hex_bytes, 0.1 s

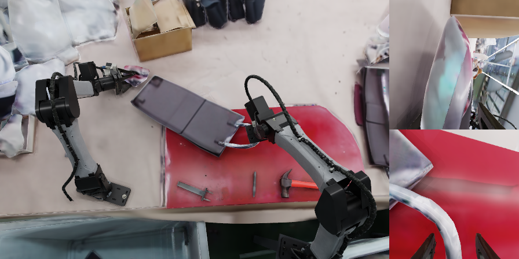R 228 811 311, 12 95 29, 96 -18 20, 49. L -293 846 591, 85 30 44, 22 -95 23, 54. Camera 884, -2 93 37, 100 2 0

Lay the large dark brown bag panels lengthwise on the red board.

80080080080080080076B8008008008008008006CB
